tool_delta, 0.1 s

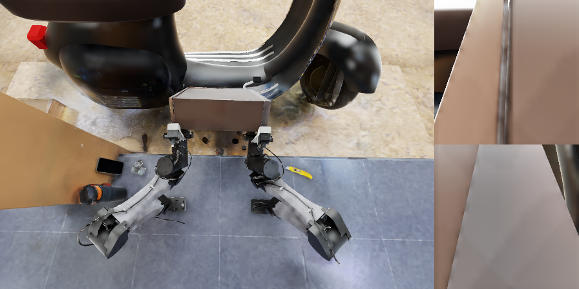R 146 518 269, 7 -37 93, 100 1 -7, 21. L -142 512 278, -1 -38 92, 100 4 3, 11. Camera 897, -1 95 30, 100 1 0

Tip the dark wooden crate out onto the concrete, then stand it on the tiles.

R518498497506522501479 L512501493497521494489
